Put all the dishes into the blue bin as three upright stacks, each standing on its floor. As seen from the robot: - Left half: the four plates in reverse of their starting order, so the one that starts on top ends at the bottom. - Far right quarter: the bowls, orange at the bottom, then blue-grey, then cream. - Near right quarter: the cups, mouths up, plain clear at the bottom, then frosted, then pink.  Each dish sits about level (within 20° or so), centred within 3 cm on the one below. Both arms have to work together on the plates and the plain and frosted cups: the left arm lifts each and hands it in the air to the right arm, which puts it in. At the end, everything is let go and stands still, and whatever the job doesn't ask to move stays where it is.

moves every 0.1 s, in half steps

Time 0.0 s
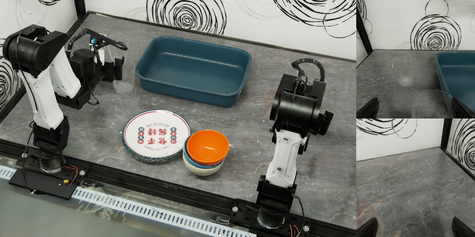C545 R596752513546532583586510449089 L444743562528516595596500472089

R498480494496496508500 L503488495491504499500
R495460491492492515500 L506476492482508496500
R492428488489486525500 L509460484472514493500
R486412490488480532500 L511460482463518489500
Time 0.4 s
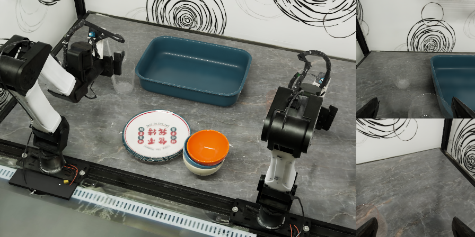C545 R597742512542534584586513451089 L445734560533517593594496467089

R479444488482480534500 L507492478458516495500
R452480483472476543500 L506526462446518497500
R428498482466474550500 L507542451439522495500
R411492486467472553500 L503536440439524493500
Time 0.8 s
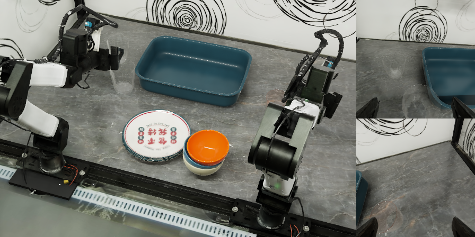C545 R593734511528548583588523458089 L445733556541535584591486462089

R402478491473474551500 L505524433441526488500
R391490497475474551500 L507526426445526487500
R385502497474476549500 L506528424446526489500
R406504496478482541500 L507522434456522489500
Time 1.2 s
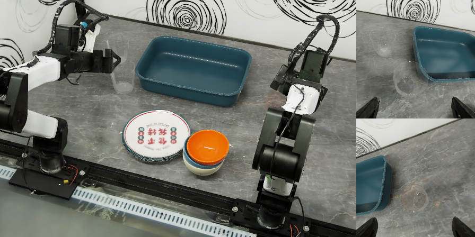C545 R578732512505560580587537466089 L444736547551552569586472458089

R411500499479484539500 L507514439458520489500
R412496502481486538500 L506508437460522488500
R419490504486486534500 L507502445467520490500
R415488505487486536500 L505500441467522490500
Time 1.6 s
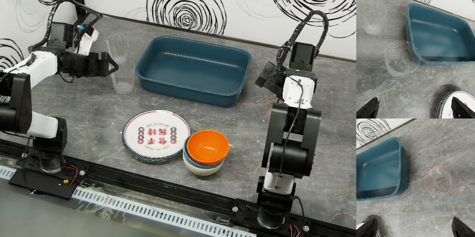C545 R565733512489567573583547469089 L444739540558561554582460459089

R411486505485486537500 L508504436465524491500
R418484507486486534500 L506504443469520489500
R413482506487486536500 L507504439467522490500
R411482507485484537500 L505504435465524489500
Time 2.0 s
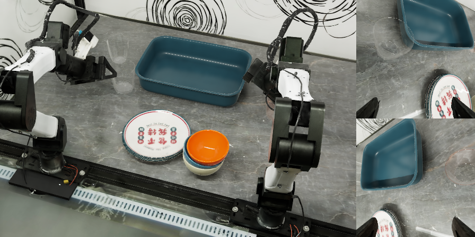C545 R553733513474570567577557471089 L443740532563566540577450460089

R417482505486486534500 L504500442469522489500
R411480507486484534500 L507498439466522488500
R409480506485484537500 L506502430464524487500
R415480505486486534500 L506498437468522486500
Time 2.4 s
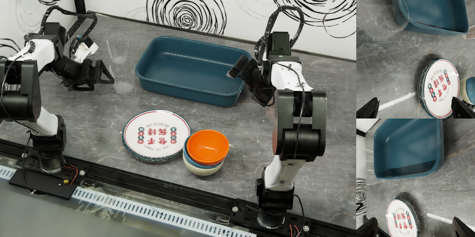C545 R540732515458569559571565473089 L443743525568570523572442463089

R414482508485484537500 L508498436465522484500
R410482509484482541500 L511498433461524484500
R425480510488484534500 L511494446468520486500
R427484516490486533490 L514496449468520486490
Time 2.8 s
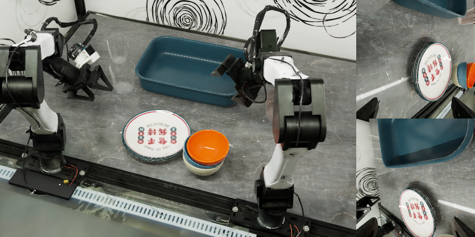C545 R529734515445568549562572470087 L443745519572570505567433467087

R432486519494486532490 L517496452470518485490
R434490522495486529481 L519498456470516485481
R444488521498488526481 L517494463474512486485
R456482519501490521481 L521496468474512486481
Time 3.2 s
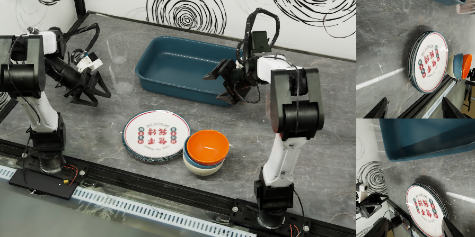C545 R521737517436564542556577469061 L444747515574567493563428471063

R466478518502492518481 L526498470474512486481
R472480516503492516481 L527500474474510486481
R473482513503492514481 L524496477477508487481
R474482511503492514488 L521496480479506488485
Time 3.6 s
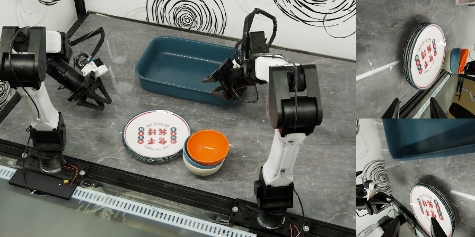C545 R519737519432561541552579469034 L446750513575564482560424475034

R478482510502494512494 L518492483483504489492
R482480508503494509500 L516492486484504491484
R485480505503494508500 L518494485483504489486
R485480505503494508500 L518496485482506489493
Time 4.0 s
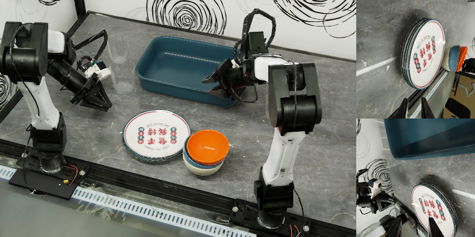C545 R518737519431560540551580469030 L448752512575562477558422478016

R485480505504496505500 L515492489484504491500
R487480504504496505500 L511486490489502491500
R489484504504496505500 L510482492493500492500
R494488502 L508482493493500492500
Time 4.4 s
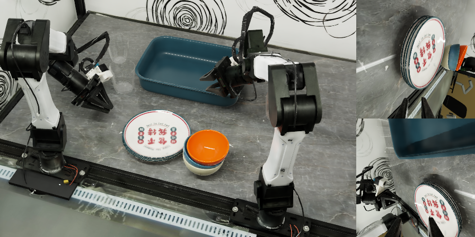C545 R517735520429558540550582471030 L449752512575561475557421479016

R496494501 L508482493493500492500
L508484491492500494500
L505488490492500496500
L502494489493500498500
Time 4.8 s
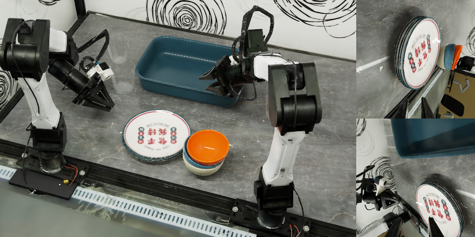C545 R516735520428557540549582471030 L450750511577558474555419480016

L500498494
hold
hold
hold
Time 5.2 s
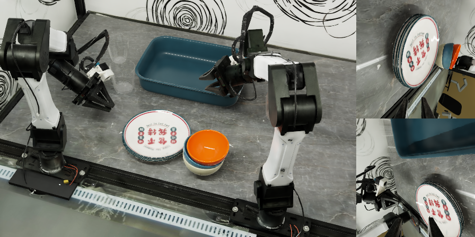C545 R516735520428557540549582471030 L450750510577557473554418481016

hold
L511526502500496500500
L520546504500492500500
L522552503500492500500
L523550507500490500500
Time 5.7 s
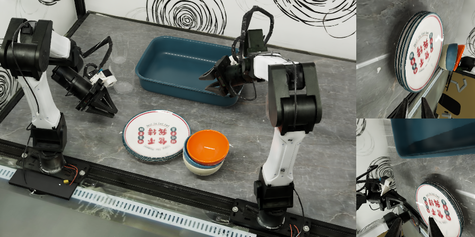C545 R516735520428557540549582471030 L452755509577557472555418483016

L524542515504488501500
L524540515504490499500
L520534514504490499500
L514526516504490499500
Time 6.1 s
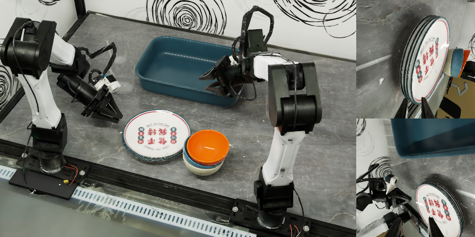C545 R516735520428557540549582471030 L455760509578557475555418484016

L515520512504492499500
L515516508502494499500
L518514502
L517514501
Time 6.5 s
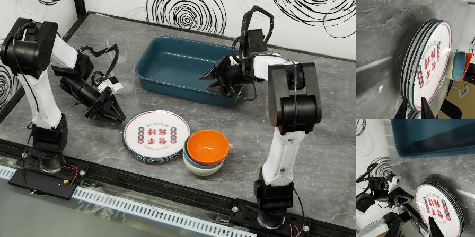C545 R516735520428557540549582471030 L457762510578557476555418484016

L515514501
L510510505
L506506506
L504504505
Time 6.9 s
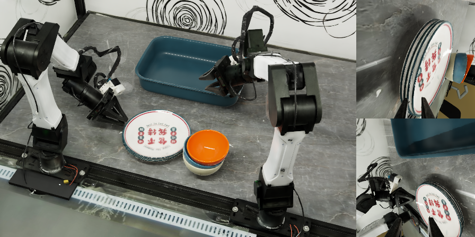C545 R516735520428557540549582471030 L459763509578558476556418486016

L503504503
L503504501
L503504501
hold
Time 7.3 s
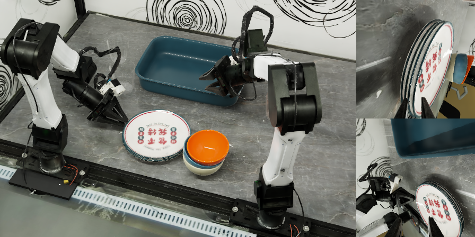C545 R516735520428557540549582471030 L459764509578557476556418486016

hold
hold
hold
hold
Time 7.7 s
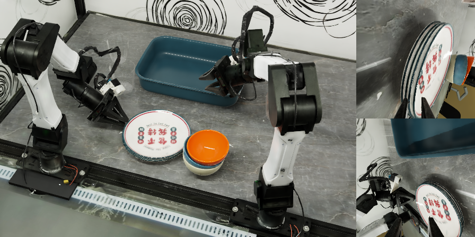C545 R516735520428557540549582471030 L459764510579557477556418486016

hold
hold
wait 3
L501500496500502500500
L504500492500504500500
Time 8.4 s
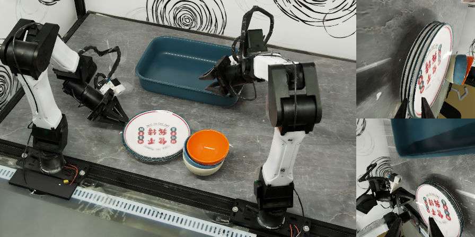C545 R516735520428557540549582471030 L459764510579557477555418485016

L507500489500506500500
L507500489500506500500
L507500489500506500500
L505500490500506500500
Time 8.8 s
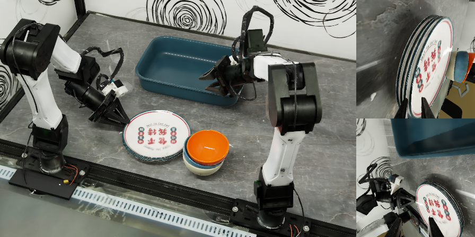C545 R516735520428557540549582471030 L460764508578557474555418483016

L505500490500506500500
L505500490500506500500
L506500492
L506498494
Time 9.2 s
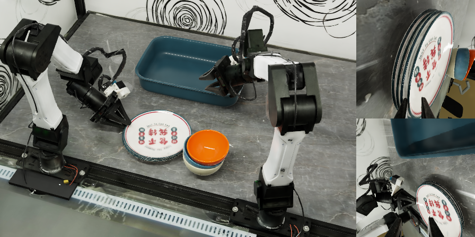C545 R516735520428557540549582471030 L461764506577557472554418482016

L507502496
L510504499
L513506500
L513508502
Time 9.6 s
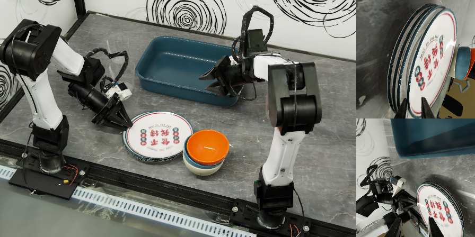C545 R516735520428557540549582471030 L462764505577557471554418482016

L512508504
L512508504
L510508505
L508506504
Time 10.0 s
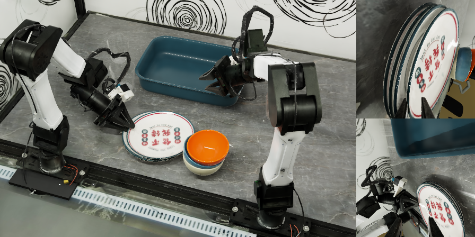C545 R516735520428557540549582471030 L464765504577557471554418482016

L506504504
L504504505
L502504506
L502504506
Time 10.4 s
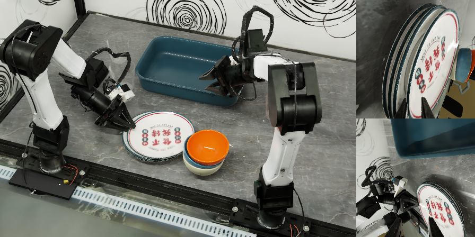C545 R516735520428557540549582471030 L464765505577557472554418482016

L502504506
L501504504
L501504502
hold
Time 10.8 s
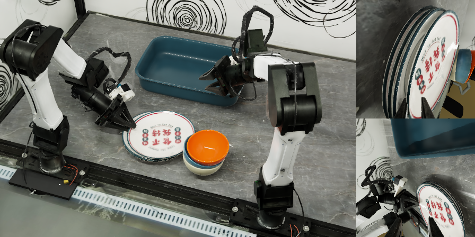C545 R516735520428557540549582471030 L465765505577557472554418481016

hold
hold
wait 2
L498500501501500502492
L498500501501500502492
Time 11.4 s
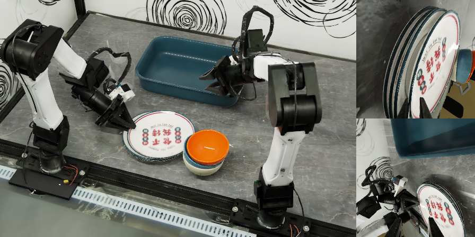C545 R516735520428557540549582471030 L465766505577557472554418481010

L498500501501500502489
L500498500500500500492
hold
hold
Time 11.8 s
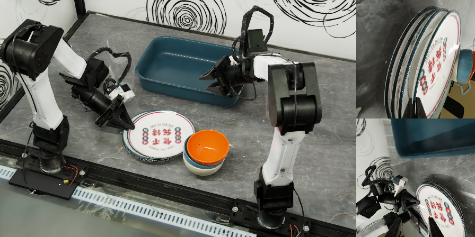C545 R516735520428557540549582471030 L465766505577558472555418481003

hold
L496492501
L492484503
L487462506
L483444512
L486410513
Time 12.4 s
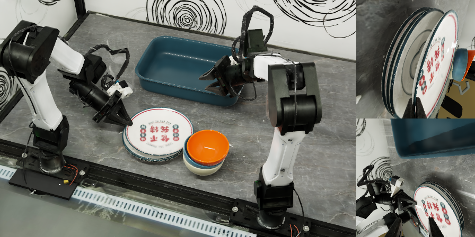C545 R516735520428557540549582471030 L463761506576558472556419482003

L493382511
L501392527
L502416544
L502446554492500501498
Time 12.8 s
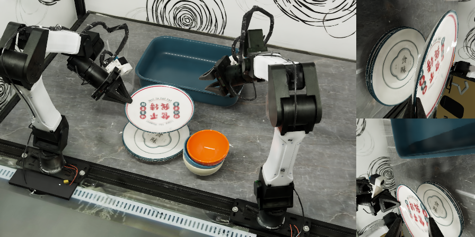C545 R516735520428557540549582471030 L463745513577559474555419480003

L505466564491502499498
L508470573
L511474581
L506480555
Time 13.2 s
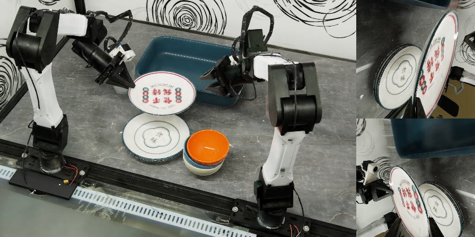C545 R516735520428557540549582471030 L465742526576559472556419482003

L506480549
L504482543501500497498
L507482551
L506482549
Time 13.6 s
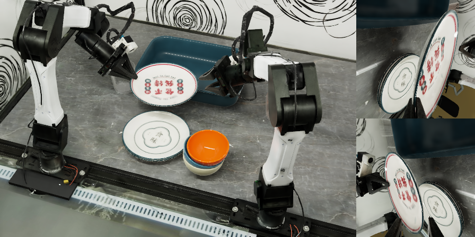C545 R516735520428557540549582471030 L466741533576559472556419481003

L503486539
L501488529
L499490523
L499488522
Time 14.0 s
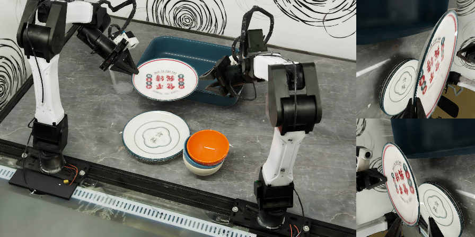C545 R516735520428557540549582471030 L467740537576559472556419482003

L499488523
L499488523
L499490523
L500490519
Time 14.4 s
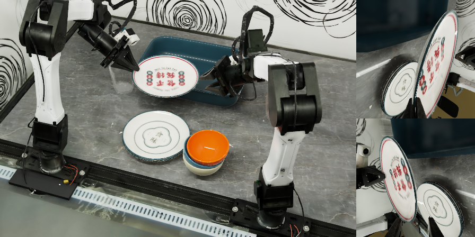C545 R516735520428557540549582471030 L467739540576559472556419482003

L499492515
L499492509
L498492507
L498492507
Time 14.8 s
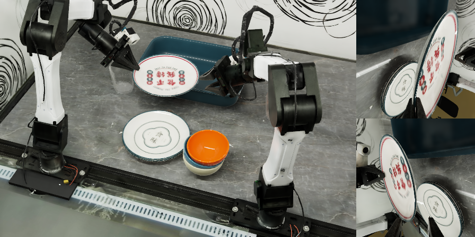C545 R516735520428557540549582471030 L467739541576559472556419482003

L499492509
L498492507
L499496504
hold
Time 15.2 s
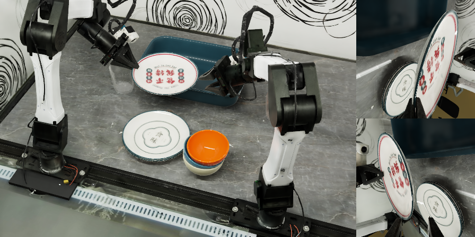C545 R516735520428557540549582471030 L467739542576559472556419481003

hold
L502496499
L503496501
L503496501
L503496501
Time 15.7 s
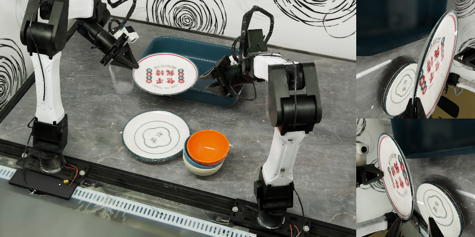C545 R516735520428557540549582471030 L467739542576559472555419481003

hold
hold
R487510506499500503500
R477520512497500505500
R477520514
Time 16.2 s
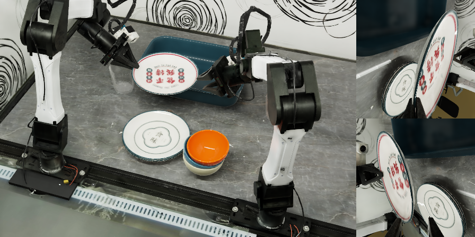C545 R514736521427557539549582472030 L467738542576558472555419481003

R479520513
R483516512
R482514510
R486514509
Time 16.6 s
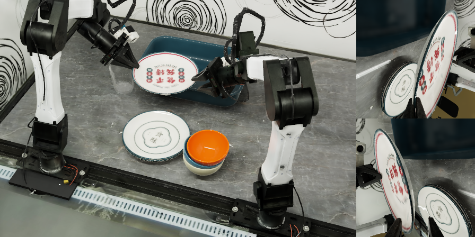C545 R511738523426556538548583472030 L467738542577558472555418481003

R488514508
R490514508
R488514508
R488512508
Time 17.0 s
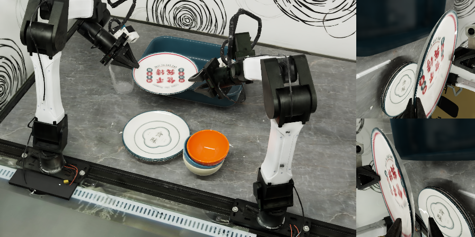C545 R508740524427556538548583472030 L467738542577558472555418481003

R492510507
R497506505
hold
hold
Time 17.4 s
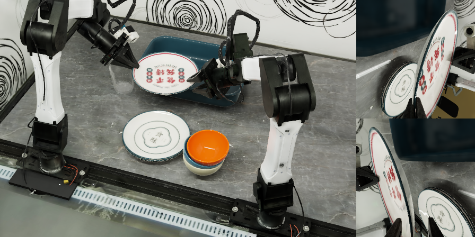C545 R508740524427556539548583472030 L467738542577558472555418481003

R501502502499502503490
R503502501499502503490
R502502499499502503483
R501504497498502501485
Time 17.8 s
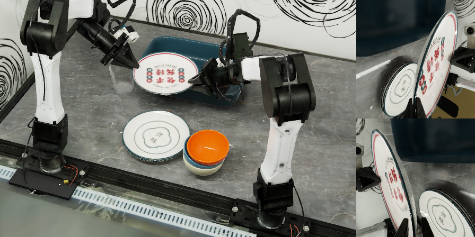C545 R507740525427555539547583472010 L467738542577558472555418481003

R501506497498502501488
R503506495498500501495
R503506495
R503506495
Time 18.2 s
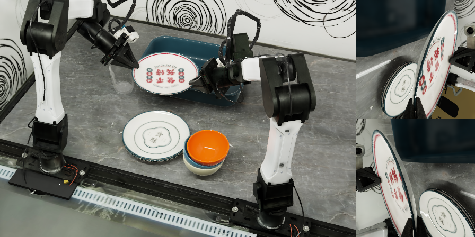C545 R507740525426555540547584472004 L467738542577558472555418481003

R501506496
R501504496
R501504496
R501504496
R501504496
R501502496
R501502496
R501502496
R501502496
R501502496
R501502496
R501502497
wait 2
L500500500500500500514
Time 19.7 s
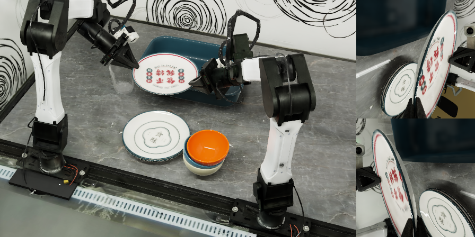C545 R507740524426555539547584472004 L467738542577558472555418482004

L500500500500500500514
L500500500502500499510
R498494507
R498494507
R498494507
R500494506
R498494507
R498494507 L477492506
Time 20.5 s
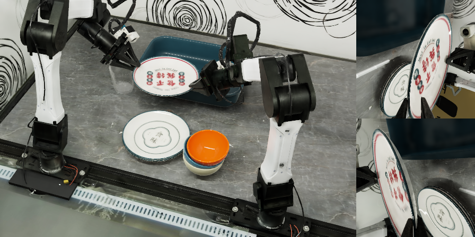C545 R508741523426556538547583469004 L467738542577557472554418482016

R498494507 L456482513
R506494532504502499497 L443490494
R512496559 L440506466
R516494585503502497497 L460530425492506503500
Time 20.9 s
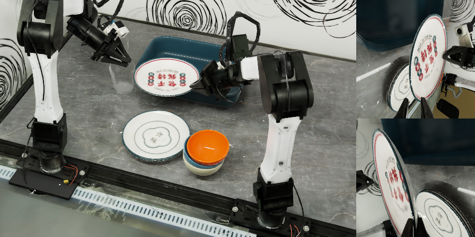C545 R509744527428558537548581466004 L460737543579557476553418482016

R519484599507502496497 L476540405493508504500
R518476597509502497497 L487542401497506505500
R512478568508500497497 L493532435503506503500
R514484565505500496497 L495536441503504503500
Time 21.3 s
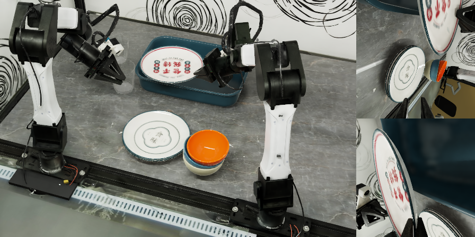C545 R512744541430559540549581466004 L457741529579556474553417483016

R516488571 L496544438
R517488587503500495497 L496552419
R515486569 L498538437
R514494559503502497497 L497544448
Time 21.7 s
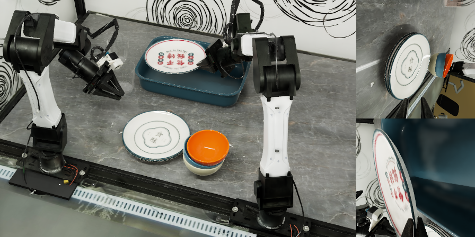C545 R514745553432561541550579465004 L456747519578556473553417482016

R512502555503502497497 L496556451501498504500
R515510569503502497497 L495570436
R512504555 L497552454
R510522537 L501558485501494502500
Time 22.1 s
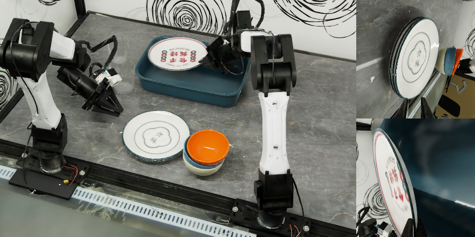C545 R516749561434562541551578463004 L456755510578557474554418483016

R505534520 L503566508503490501500
R499528517506498500497 L501562504499490503500
R498536513506498500497 L507548502497494503500
R498536507506498500497 L513530502
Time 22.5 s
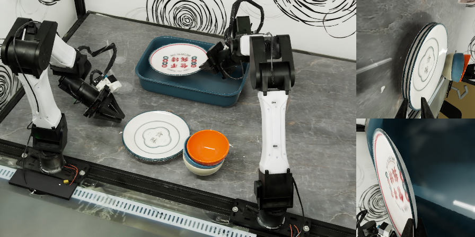C545 R517756562434564541551577462004 L457762511579557478554418484016

R498534507509498501497 L517526494
R496530508509498501497 L513524487495498504500
R497518510509498501497 L509522489495498504500
R496510512509498501497 L503518490495498504500
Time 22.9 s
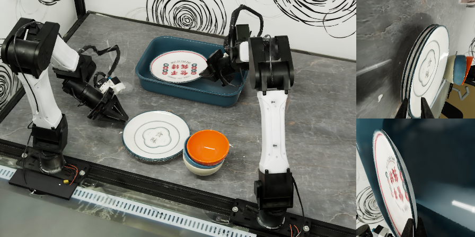C545 R517761561434564540551577462004 L459764511580557478554418483016

R496508512509498501497 L499514492495498504500
R497510510509496501497 L499512490495500504500
R497516505507498502497 L498512488493500504500
R497518503506498500497 L497512486495500504500
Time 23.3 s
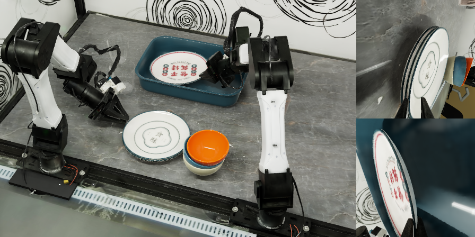C545 R517764561434563541551577463004 L459764511580557479554418484016

R496514506506498500497 L496512489495500504500
R497504510507498502497 L497510491
R497498510507498502497 L497506499
R496496508507498502497 L497504499
